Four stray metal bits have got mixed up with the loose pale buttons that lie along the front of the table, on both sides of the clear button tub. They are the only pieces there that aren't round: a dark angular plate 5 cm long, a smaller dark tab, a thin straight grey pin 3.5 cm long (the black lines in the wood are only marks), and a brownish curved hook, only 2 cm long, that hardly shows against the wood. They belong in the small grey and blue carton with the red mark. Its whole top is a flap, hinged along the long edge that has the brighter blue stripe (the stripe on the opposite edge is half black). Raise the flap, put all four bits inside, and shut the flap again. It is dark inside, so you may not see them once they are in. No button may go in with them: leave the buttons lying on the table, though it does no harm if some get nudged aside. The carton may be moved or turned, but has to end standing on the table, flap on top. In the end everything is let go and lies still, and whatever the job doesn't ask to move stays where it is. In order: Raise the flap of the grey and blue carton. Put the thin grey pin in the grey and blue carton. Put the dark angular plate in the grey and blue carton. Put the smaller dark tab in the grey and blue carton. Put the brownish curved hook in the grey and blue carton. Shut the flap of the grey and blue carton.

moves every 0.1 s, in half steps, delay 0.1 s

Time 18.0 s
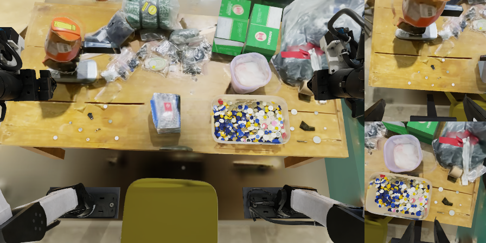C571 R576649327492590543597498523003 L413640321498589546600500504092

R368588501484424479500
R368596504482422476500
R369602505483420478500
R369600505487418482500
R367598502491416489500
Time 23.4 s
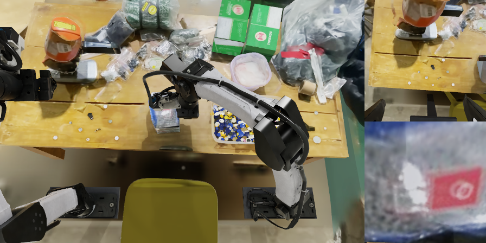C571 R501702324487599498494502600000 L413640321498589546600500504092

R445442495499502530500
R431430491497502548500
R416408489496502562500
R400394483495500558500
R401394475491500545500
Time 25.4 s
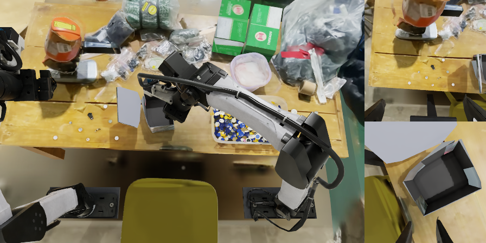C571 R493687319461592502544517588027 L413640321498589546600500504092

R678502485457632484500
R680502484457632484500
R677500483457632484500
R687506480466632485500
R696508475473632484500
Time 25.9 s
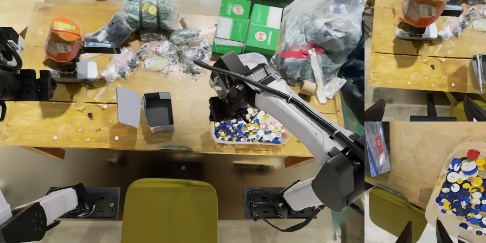C571 R529688317473596499594526520027 L413640321498589546600500504092

R709510469480632483500
R712510469483630480500
R714514465482628479500
R714518462480624477500
R700524461480618477500
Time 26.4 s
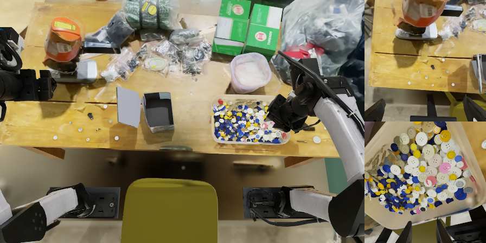C571 R573690315483598504575515435027 L413640321498589546600500504092

R683526460480610480500
R626556462481600482500
R579584468483592483500
R534588473485578486500
R516580470485568489500
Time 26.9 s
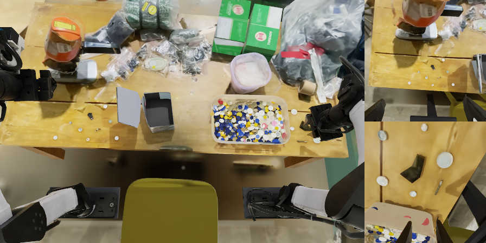C571 R603699312495600504519505402027 L413640321498589546600500504092

R512550474488548492500
R510526475489532494500
R510512481492518494500
R510510481495512494500
R510510481495508494500
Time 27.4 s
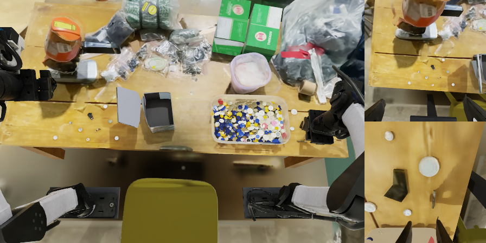C571 R604706310497600501496501400027 L413640321498589546600500504092

R508510482495508494500
R508510482495506494500
R510510481495506494500
R508508479493506495500
R507508481493506495500
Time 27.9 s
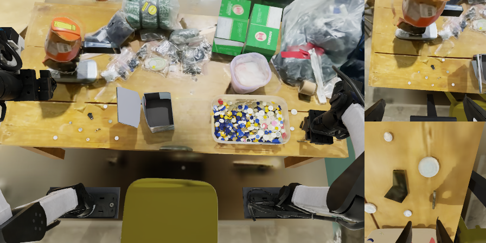C571 R604707310497600501495501400027 L413640321498589546600500504092

R508508482495506494500
R508508482495506494500
R510508481495504494500
R508508482495504494500
R508508482495504494500
R510508481495504494500
R510508481493504495500
R508508482495504494500
R508508482495504494500
R508508482495504494500
R508508482493504495500
R510508481495504494500
R508508482495506494500
R508508482495504494500
R508508482495504494500
R511512477493504495500
R513516473495504494500
R512516471495504494500
R513516470495504494500
R515514471495502494500
R516512473496502493500
R516514473496500493500
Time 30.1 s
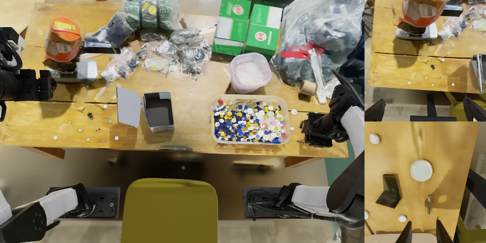C571 R604709308497600500494500400027 L413640321498589546600500504092

R516516473496500493500
R514514474496500493500
R511516477498502494500
R511518479498502494500
R510518481495502494500
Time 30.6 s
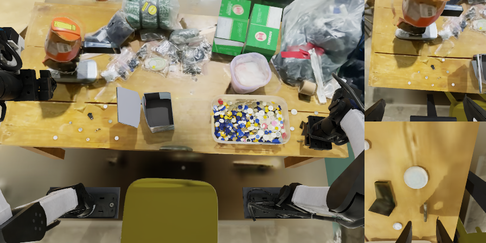C571 R605712307498600501494501400027 L413640321498589546600500504092

R508520479495500494500
R508524479493500495500
R506526476493500495500
R507526478493502495500
R506526476493502495500
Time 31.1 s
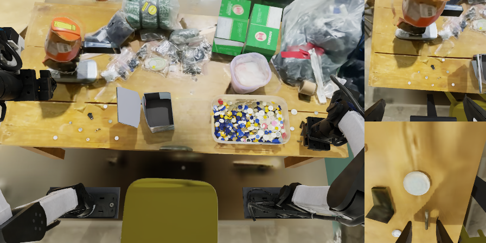C571 R606714307498600502494502400027 L413640321498589546600500504092

R506526476492502497500
R506526476492502497500
R500500500500500500500
hold
R502498499
hold
R503498500500502500472
R503498500500502500472
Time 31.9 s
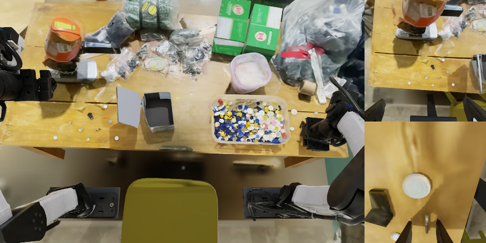C571 R606715308498600503494503400018 L413640321498589546600500504092

R504498499500502500492
R504498499
R504498499
R504498499
R504498499
R504500499
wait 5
R502486499500498497497
R502472499
R503436500499496496497
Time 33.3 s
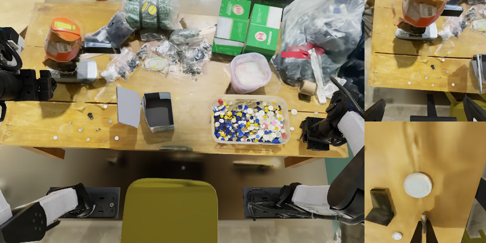C571 R605714308497600502494502400004 L413640321498589546600500504092

R505406503500494494497
R498382513505490490497
R489378515506488489497
R441406520506482489497
R400434526508478491497
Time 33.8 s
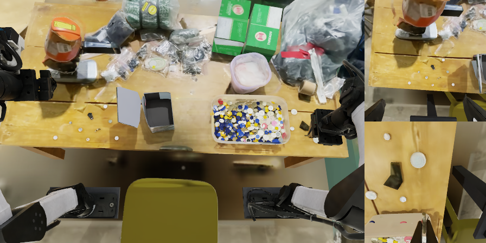C571 R603695307497600498499498400004 L413640321498589546600500504092

R364466523506480495497
R354482524507488496497
R348490524506492498497
R347492525507496499497
R345496526504496499497
